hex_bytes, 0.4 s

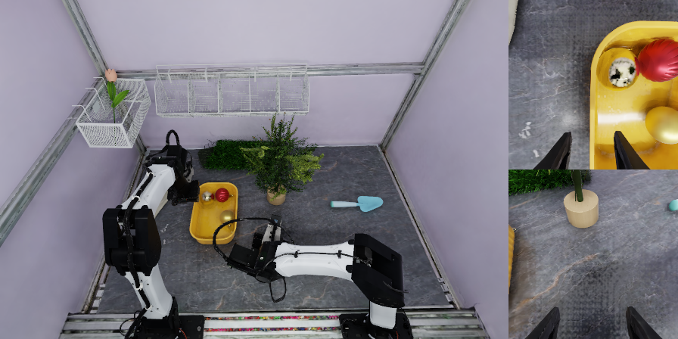R 50 791 366, 18 60 78, 97 4 -25, 63. L -237 777 507, 9 98 19, 100 -9 1, 39. Camera 879, -1 77 64, 100 1 0

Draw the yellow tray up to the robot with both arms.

83953F7FB7DB6EB8A27437FA8028047FB7F280393E
